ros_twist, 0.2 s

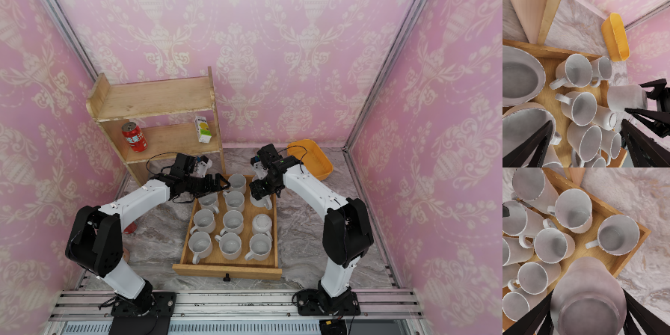R 355 -93 159, 26 28 -92, 51 -85 -11, 73. L 371 72 161, 34 -66 -67, -18 -75 64, 94. Camera -125 -55 890, 63 0 -77, 0 -100 -1

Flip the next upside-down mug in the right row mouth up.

right_twist: {linear: {x: 0.001, y: 0.012, z: 0.049}, angular: {x: 0.72, y: -0.02, z: -0.24}}
right_gripper: {position: 0.062}
left_twist: {linear: {x: -0.047, y: -0.022, z: 0.053}, angular: {x: -0.43, y: 0.31, z: 0.08}}
left_gripper: {position: 0.095}
